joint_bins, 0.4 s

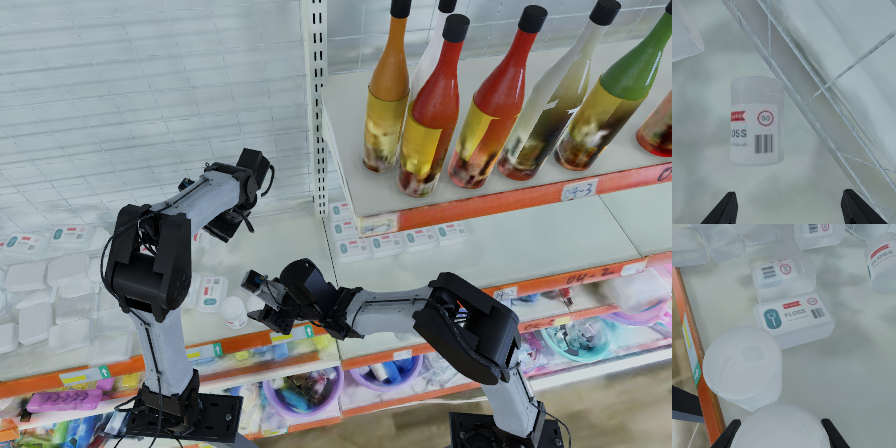R joints 63 121 69 18 -12 -8, 216 201 60, 17 82 -55, 98 -21 -1, 49. L joints -11 112 82 -51 -30 -81, 404 316 83, 23 47 -86, 94 -33 7, 65. Camera -112 27 885, 55 2 -83, 7 -100 2

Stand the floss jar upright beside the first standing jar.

128 128 128 128 128 128 12 127 128 127 129 127 127 174
